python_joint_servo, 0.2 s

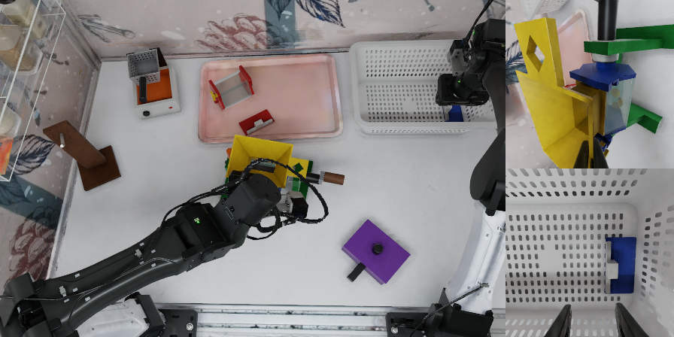R joints -11 136 122 -59 -3 -10, 526 -398 85, 29 0 -96, -2 -100 -1, 41. L joints -54 76 55 -28 -31 59, 273 67 195, 74 -16 -65, -63 13 -76, 2. Camera -11 7 905, 40 8 -91, 2 -100 -8
right.servo_j([-0.186, 2.371, 2.137, -1.031, -0.055, -0.169])
right.gripper.move(0.041)
left.servo_j([-0.948, 1.331, 0.967, -0.489, -0.544, 1.033])
left.gripper.move(0.002)

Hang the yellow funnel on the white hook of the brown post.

right.servo_j([-0.186, 2.371, 2.137, -1.032, -0.055, -0.169])
right.gripper.move(0.040)
left.servo_j([-0.951, 1.328, 1.009, -0.533, -0.546, 1.030])
left.gripper.move(0.000)
